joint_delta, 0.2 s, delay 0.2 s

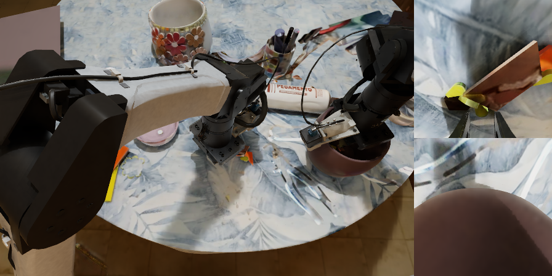R joints -1 101 70 -58 0 -111, 313 -259 62, 0 0 -100, 94 33 0, 17. L joints -40 121 86 -56 0 10, 296 3 13, -2 2 -100, -76 -65 0, 26. Camera 54 6 556, 46 3 -89, 3 -100 -1

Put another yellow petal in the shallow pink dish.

R500495501496500498512 L500504502500500499474
